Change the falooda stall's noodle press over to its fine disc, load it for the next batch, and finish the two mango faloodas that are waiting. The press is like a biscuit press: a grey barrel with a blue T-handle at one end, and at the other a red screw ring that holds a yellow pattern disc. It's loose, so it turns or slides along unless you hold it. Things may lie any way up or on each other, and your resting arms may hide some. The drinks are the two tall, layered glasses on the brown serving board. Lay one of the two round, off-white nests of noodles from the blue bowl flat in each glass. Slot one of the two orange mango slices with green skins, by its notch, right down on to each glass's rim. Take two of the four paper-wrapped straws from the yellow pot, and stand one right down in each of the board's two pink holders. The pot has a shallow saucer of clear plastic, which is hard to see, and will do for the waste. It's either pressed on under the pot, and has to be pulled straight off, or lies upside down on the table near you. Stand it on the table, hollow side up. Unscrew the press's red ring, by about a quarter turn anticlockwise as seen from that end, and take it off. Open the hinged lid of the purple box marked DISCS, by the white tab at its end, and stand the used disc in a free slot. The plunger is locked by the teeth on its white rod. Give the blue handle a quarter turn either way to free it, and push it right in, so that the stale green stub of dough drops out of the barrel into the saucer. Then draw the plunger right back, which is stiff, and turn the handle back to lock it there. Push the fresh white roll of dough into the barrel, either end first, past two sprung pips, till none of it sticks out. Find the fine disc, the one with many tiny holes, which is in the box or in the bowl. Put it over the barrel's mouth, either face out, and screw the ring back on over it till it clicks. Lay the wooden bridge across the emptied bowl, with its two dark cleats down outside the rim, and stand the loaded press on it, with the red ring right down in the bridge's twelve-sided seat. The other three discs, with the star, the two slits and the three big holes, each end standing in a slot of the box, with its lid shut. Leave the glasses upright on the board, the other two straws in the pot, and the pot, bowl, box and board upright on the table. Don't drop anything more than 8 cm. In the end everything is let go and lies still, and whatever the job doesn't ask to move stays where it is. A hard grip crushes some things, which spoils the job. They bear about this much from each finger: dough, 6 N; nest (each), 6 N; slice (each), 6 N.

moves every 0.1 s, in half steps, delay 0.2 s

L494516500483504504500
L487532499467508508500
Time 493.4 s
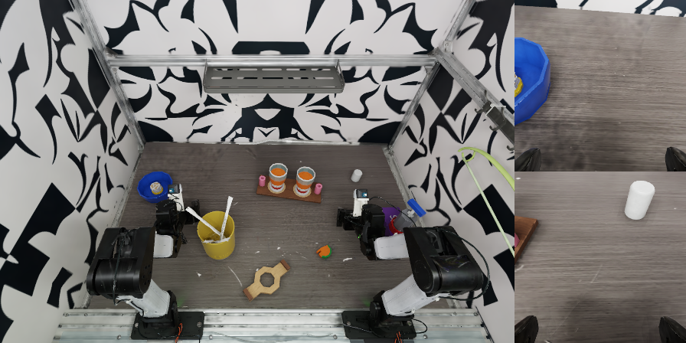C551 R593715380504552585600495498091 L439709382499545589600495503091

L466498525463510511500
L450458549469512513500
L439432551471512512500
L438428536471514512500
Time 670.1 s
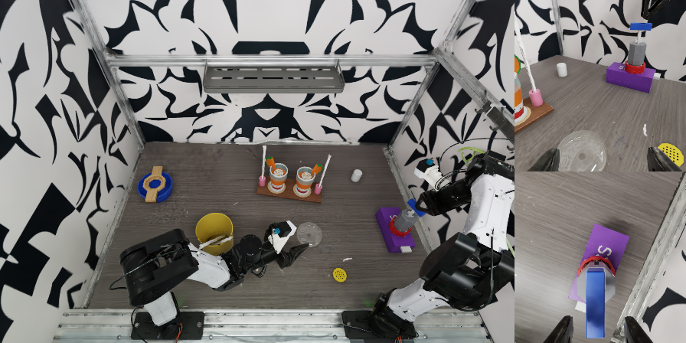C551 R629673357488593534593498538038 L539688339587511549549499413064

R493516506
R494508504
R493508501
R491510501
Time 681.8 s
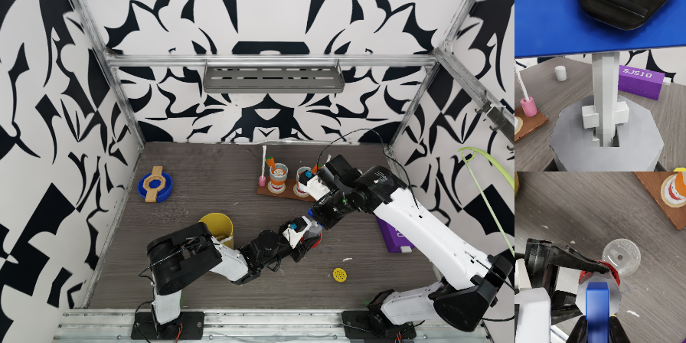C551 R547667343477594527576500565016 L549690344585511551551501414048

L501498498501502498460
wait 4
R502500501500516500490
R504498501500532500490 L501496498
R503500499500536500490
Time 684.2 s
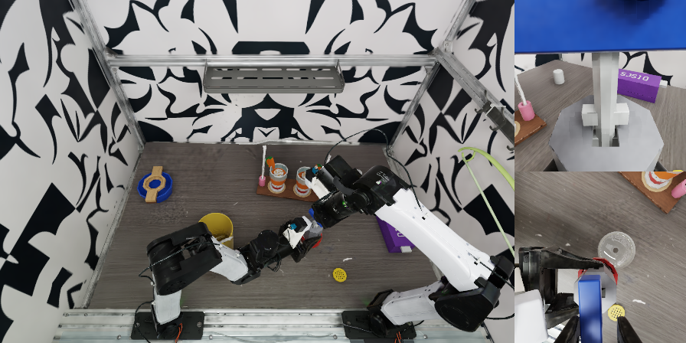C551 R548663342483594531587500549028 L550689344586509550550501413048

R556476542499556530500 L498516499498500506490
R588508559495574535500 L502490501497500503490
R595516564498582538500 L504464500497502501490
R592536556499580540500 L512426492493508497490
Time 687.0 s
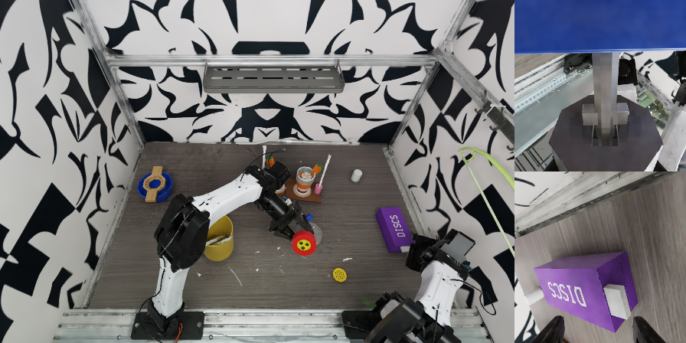C551 R630704338520578560476563426051 L540678332571543444567433532048

L490496513389476524490
L491528516394478526490
L491544516402478525490
L490544509413482523490
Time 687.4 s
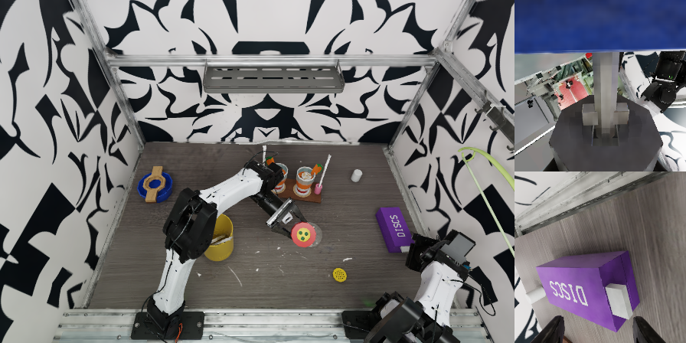C551 R630703338520577561476564427051 L538677334573526437567458561048

L489532506427482520490
L493504501443486514490
L496488500455488510490
L499482502464490505490
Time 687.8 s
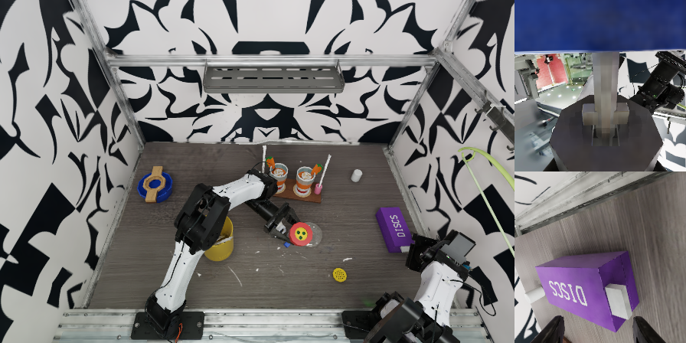C551 R630703338520577561477564427051 L537687336575516436566483574048

L497484501466492504490
L496484499468492504490
L496484499468492504490
L498486499470494505490
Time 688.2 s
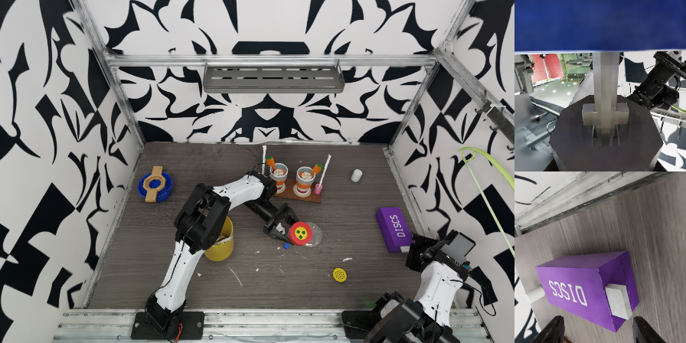C551 R630703338520577561477564427051 L537686336576514437565488575048

L496488499476494506490
L496490499483496506490
L498488499490498503490
L499488497493498501490
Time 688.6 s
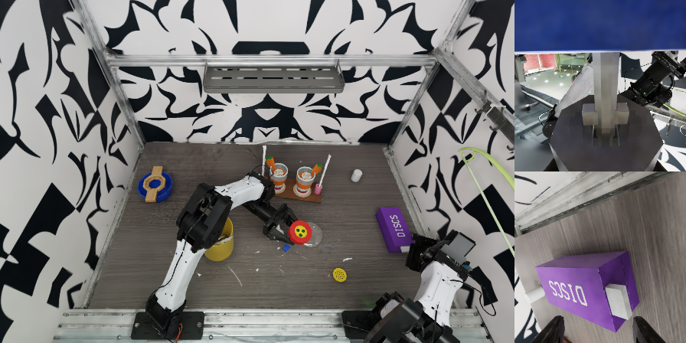C551 R630703338520577561477564427051 L537686336578509438563496578048

L501490498
L501492498
L503492499
L501492498
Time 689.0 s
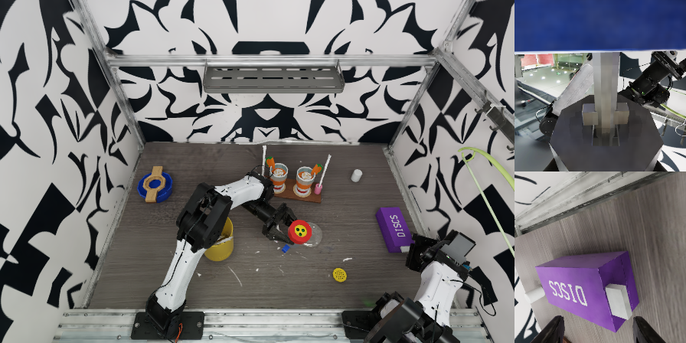C551 R630703338520577561477564427051 L536686336578508438562500578048

L502492501
L502490501504500495490
L502488501504500495490
L500488500502500494490
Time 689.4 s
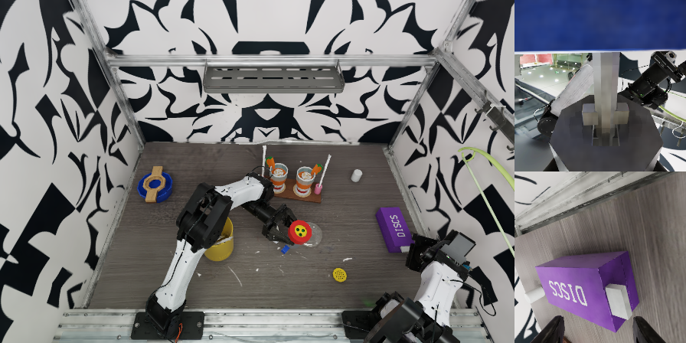C551 R630703338520577561477564427051 L536686336578508438562502578048

L500488500502500494490
R506508507503500499500 L500488500
R512516513506498496500 L502490501
R516532513506502496500 L502494501
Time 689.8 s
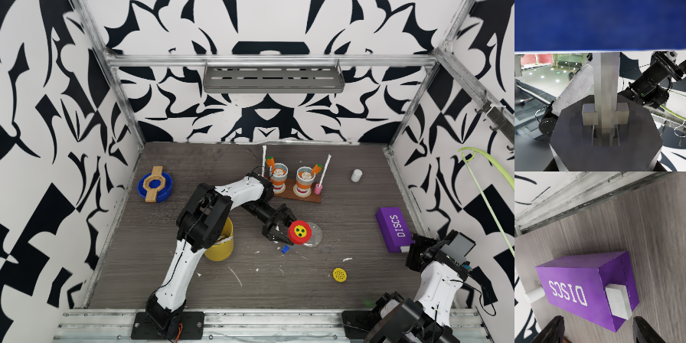C551 R630704338520577561477564427051 L536686336578508438562500578048

R516538513505504498500
R513528520504502500500
R510516528 L503502503
R502506533502500501500 L503504503
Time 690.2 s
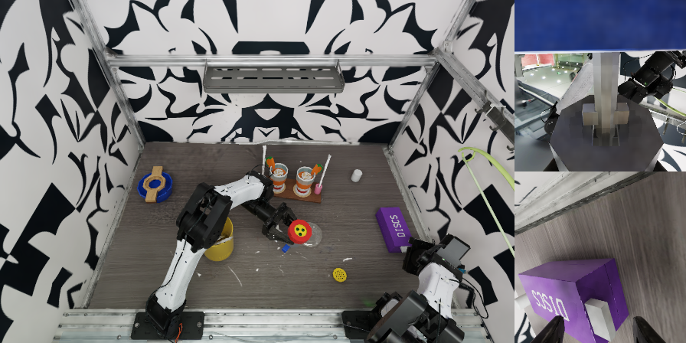C551 R630711338519578560475563426051 L536684336578508438563499578048

R491502533499498502500 L503504503
R493486527 L504506501
R504466523 L504506501
R509456516500504500500 L503506503
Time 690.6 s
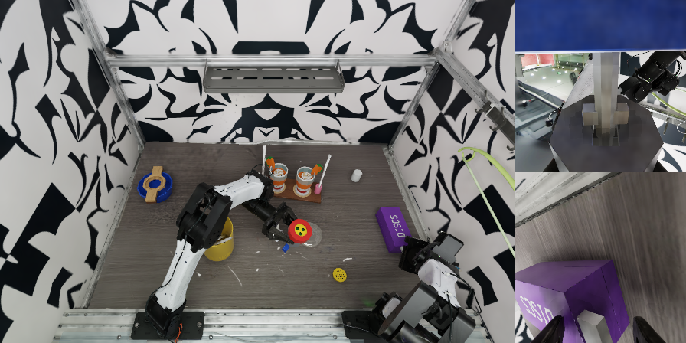C551 R629714341516579559475561425051 L536684336578508438563498578048

R506454511497504501500 L501506503
R502446512497504503500 L502506501
R501434518496506500500 L502504501
R504414532
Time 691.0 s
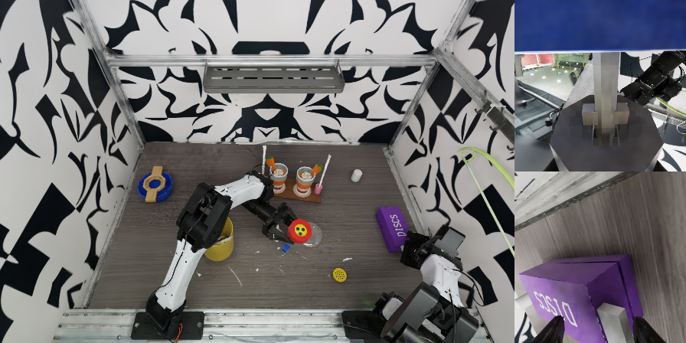C551 R629709343516579559474561425051 L536684336578507438563499578048

R506402543
R508402555
R506412561
R504424566
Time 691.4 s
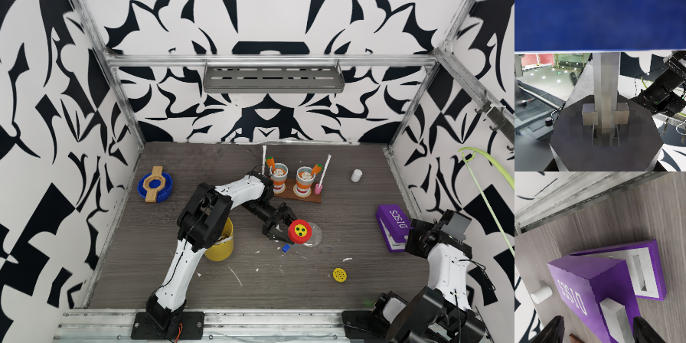C551 R630697348517580558474560424051 L536685336578508438563499578048

R504430571
R504436577498506499500
R504440581499506497500
R503448588499506497500
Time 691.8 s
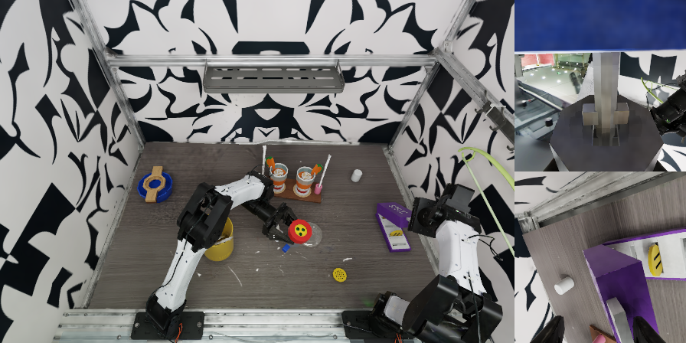C551 R630685359515580557474559424052 L536685336578508438563499578048

R504456592499506497500
R505466599501506498500 L501496503
R504474603501506498500 L501496503
R501486604498506499500 L502496501
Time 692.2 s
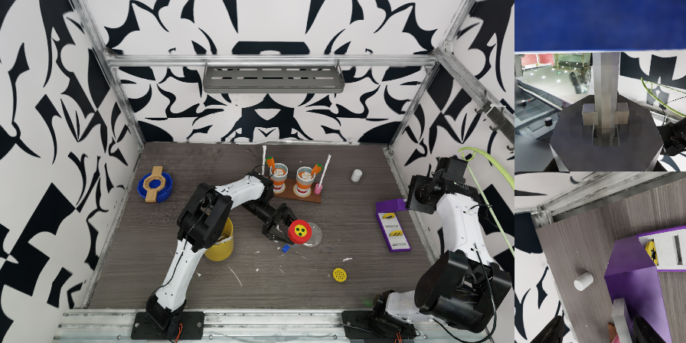C551 R629678373515581557475559423052 L536685336578508438563499578048

R499494605 L502496501
R500500586 L502496501
R498504568 L501496503
R499502551501504498500 L501496503
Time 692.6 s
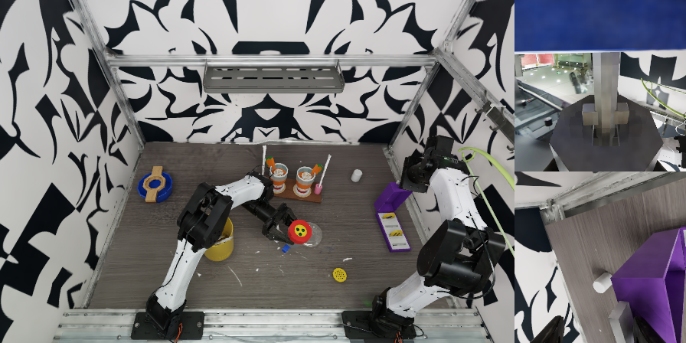C551 R629677390515582556475558422052 L536685336578507438563499578048

R498502547 L501496503
R499500534501502498500 L502496501
R498496521 L502494501
R500490500501500498500 L502494501
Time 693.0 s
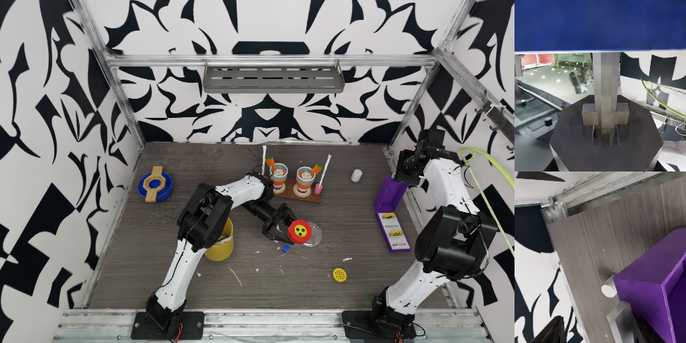C551 R629679397515582555474557422052 L536685336578507438563499578048

R502486484 L501494503
R501482455496502499500 L501494503
R496480429493502501500 L502494501
R467448443496494499500 L502494501
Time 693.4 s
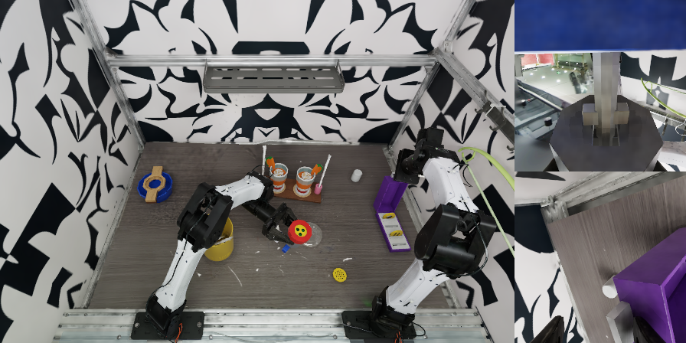C551 R629679397515583555475556421052 L536685336578507438563499578048

R438422471501484496500 L502494501
R390434490497470497500 L501494503
R355450496494460500500 L501494503
R338472480487456499507 L501494503
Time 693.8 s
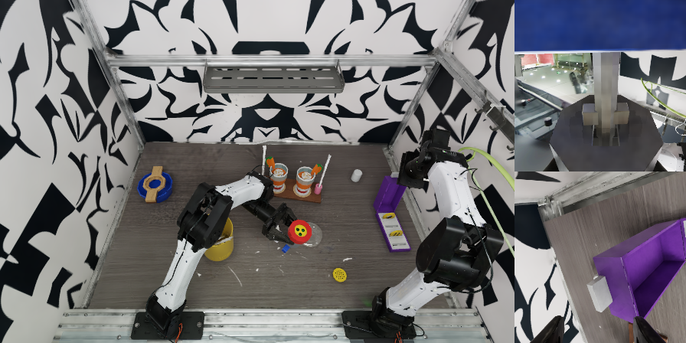C551 R624672390513583554477556420052 L536685336578507438563499578048

R341482466484458498507 L502494501
R347480451484458496508 L502494501
R353474443484458496505 L502494501
R362472431485458494507 L501494503
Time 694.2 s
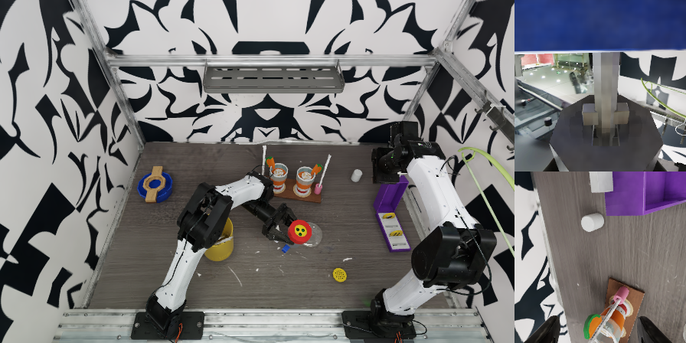C551 R598670388500586550497550414059 L536685336578507438563499578048

R367472423486458492505 L501496503
R375474409485456490508 L501496503
R381476398486454488506
R394474388486454488508
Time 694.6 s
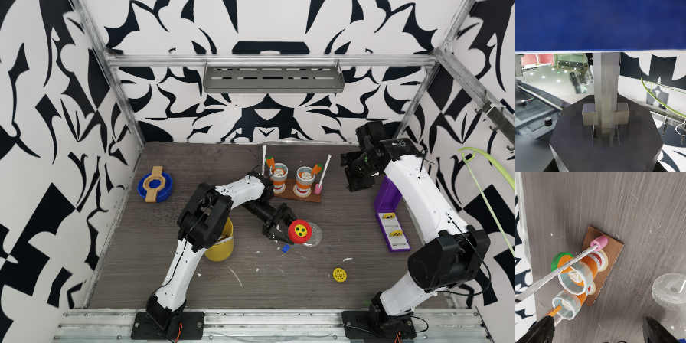C551 R573668379488590542521543412067 L536685336578507438563499578048

R402474381484454485505
R413472372487452484506
R423472365488450482500
R435474368491452484500
